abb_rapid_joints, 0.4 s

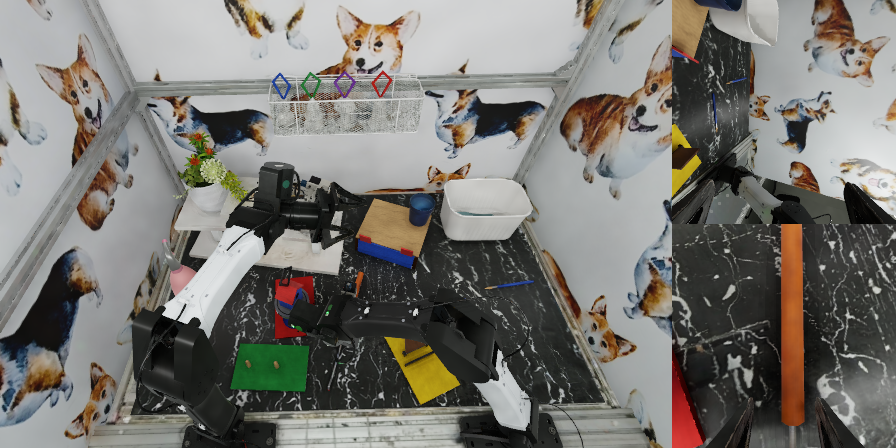R joints 65 125 91 -51 28 82, 250 49 25, 45 -13 -88, -30 -95 -1, 45. L joints -20 93 88 -24 57 -66, 352 21 338, 15 -95 -28, 7 -27 96, 89. Camera -129 67 884, 65 -1 -76, -3 -100 -1
T_ROB_R: MoveAbsJ [64.7,124.9,90.5,-50.6,27.5,81.5], vmax, fine, tool0;
T_ROB_R: g_MoveTo 45.1;
T_ROB_L: MoveAbsJ [-20.0,93.5,87.8,-24.3,57.2,-65.8], vmax, fine, tool0;
T_ROB_L: g_MoveTo 89.3;

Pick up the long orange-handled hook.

T_ROB_R: MoveAbsJ [63.9,124.9,88.7,-48.6,27.7,81.1], vmax, fine, tool0;
T_ROB_R: g_MoveTo 44.7;
T_ROB_L: g_MoveTo 89.5;
